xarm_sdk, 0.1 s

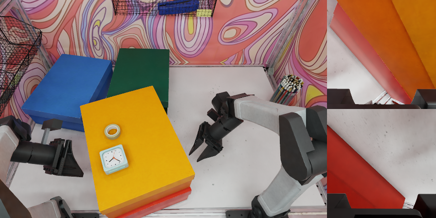R 195 -115 95, -22 60 -77, -46 -76 -46, 34. L 124 263 130, 15 -70 -70, -32 -70 63, 34. Camera -110 3 768, 60 -1 -80, -2 -100 1
right.set_servo_cartesian([194.9, -115.3, 95.0, -149.1, 26.1, -16.4])
right.set_gripper_position(394)
left.set_servo_cartesian([123.9, 263.3, 130.1, 138.0, -19.4, -7.9])
left.set_gripper_position(388)

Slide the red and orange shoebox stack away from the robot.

right.set_servo_cartesian([171.4, -114.4, 78.9, -141.7, 25.0, -1.9])
right.set_gripper_position(302)
left.set_servo_cartesian([109.7, 253.6, 108.3, 135.8, -5.1, 0.2])
left.set_gripper_position(301)
